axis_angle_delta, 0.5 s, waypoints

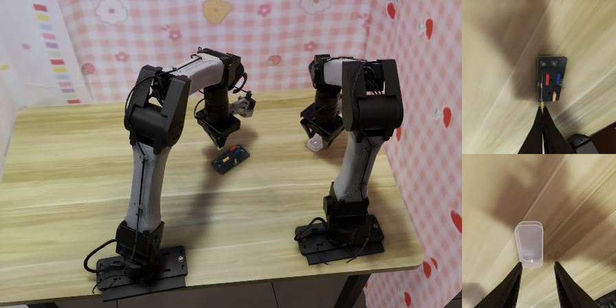R 269 -261 35, 0 -3 -100, -85 -53 1, 49. L 284 5 60, -12 -2 -99, -86 -50 11, 3. Camera -480 116 980, 61 -11 -78, -18 -98 0

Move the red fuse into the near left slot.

right position: 1.0 0.2 1.2; rotation: 0.38 -0.90 0.21 3.9; gripper: 5.0
left position: -0.4 -0.3 -0.7; rotation: -0.23 0.94 0.26 0.9; gripper: 0.0
